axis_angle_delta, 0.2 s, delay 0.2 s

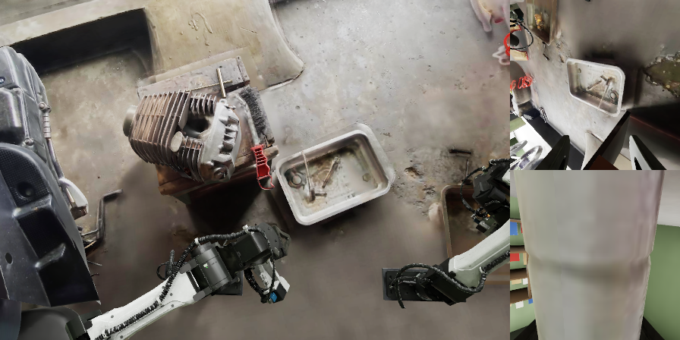R 112 -571 262, -70 -70 -15, 72 -68 -15, 68. L 94 101 364, 20 -56 -81, -34 73 -59, 54. Camera 74 142 1228, 22 2 -98, 3 -100 -1

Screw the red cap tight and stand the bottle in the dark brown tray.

right position: -2.3 -1.1 -7.4; rotation: -0.19 -0.62 -0.76 12.2; gripper: 2.9
left position: -0.4 0.0 0.0; rotation: -0.23 0.58 -0.79 1.1; gripper: 5.5
